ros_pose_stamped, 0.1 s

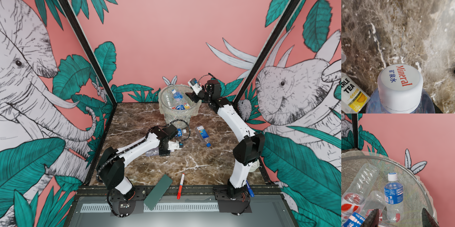R 529 -68 348, 73 61 -31, 68 -67 28, 50. L 222 89 112, 10 -8 -99, -99 -9 -9, 52. Camera -101 61 890, 63 -1 -78, -1 -100 0
right_pose: {position: {x: 0.5292, y: -0.0679, z: 0.3480}, orientation: {x: -0.711, y: -0.386, z: -0.576, w: 0.118}}
right_gripper: {position: 0.0501}
left_pose: {position: {x: 0.2217, y: 0.0887, z: 0.1120}, orientation: {x: -0.734, y: 0.676, z: -0.064, w: 0.004}}
left_gripper: {position: 0.0525}

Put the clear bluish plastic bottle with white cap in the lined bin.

right_pose: {position: {x: 0.4951, y: -0.0809, z: 0.3545}, orientation: {x: -0.705, y: -0.421, z: -0.559, w: 0.114}}
right_gripper: {position: 0.0507}
left_pose: {position: {x: 0.2378, y: 0.0857, z: 0.1522}, orientation: {x: -0.743, y: 0.659, z: -0.118, w: 0.008}}
left_gripper: {position: 0.0475}
